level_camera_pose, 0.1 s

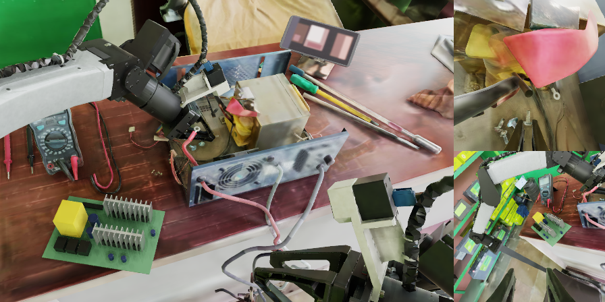R 86 335 112, -82 36 44, 57 53 63, 34. L 27 529 433, 77 64 -3, 23 -32 -92, 11. Camera 573, 10 80 60, 99 -12 0
R521584278418536544557553563034 L507632358577564497523468408011

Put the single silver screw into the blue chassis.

R521584278418536544557553563035 L507632358577564497523468408009
